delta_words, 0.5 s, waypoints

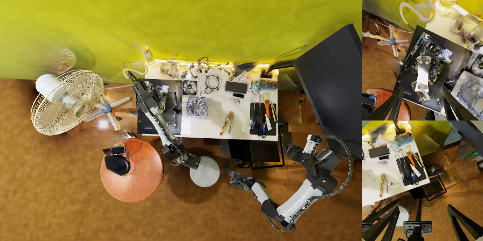R 583 910 -60, 15 89 43, 94 1 -35, 93. L -180 1025 220, -13 95 30, 93 1 37, 70. Camera 1834, 1 100 9, 100 -1 0

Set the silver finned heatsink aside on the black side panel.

L left 3 down 69 away 11 cw 4 tipright 1 close 1
